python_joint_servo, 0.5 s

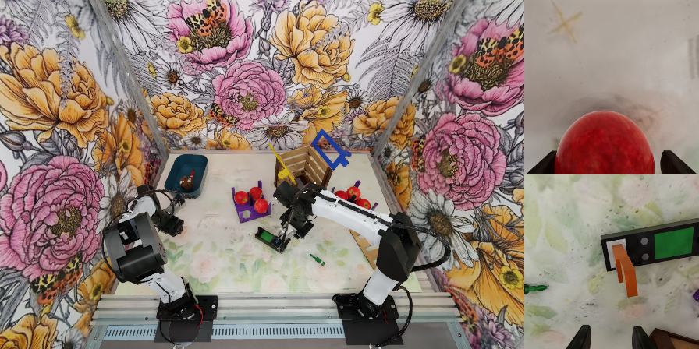R joints 46 99 82 -68 -3 -90, 224 -56 115, 2 9 -100, 69 72 7, 32. L joints 27 94 58 -47 9 52, 281 418 40, 18 -9 -98, -44 -90 1, 74. Camera -138 63 879, 64 -1 -77, 0 -100 1
right.servo_j([0.807, 1.736, 1.432, -1.186, -0.052, -1.566])
right.gripper.move(0.032)
left.servo_j([0.467, 1.647, 1.011, -0.815, 0.159, 0.915])
left.gripper.move(0.074)

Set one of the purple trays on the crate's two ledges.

right.servo_j([0.569, 1.464, 1.118, -0.938, -0.203, -1.380])
left.servo_j([0.467, 1.656, 1.011, -0.807, 0.157, 0.911])
left.gripper.move(0.054)
